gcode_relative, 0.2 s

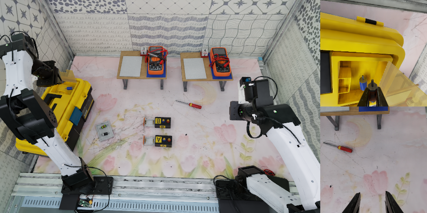R 258 -273 213, 58 0 -81, 0 -100 1, 36. L 383 460 209, 31 -7 -95, 95 10 30, 11. Camera -143 -3 863, 53 3 -85, 3 -100 -2

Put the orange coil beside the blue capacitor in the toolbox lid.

T2 G91 G1 X1.4 Y0.3 Z-5.5 A0.0 B-0.2 C-0.1 S0.0
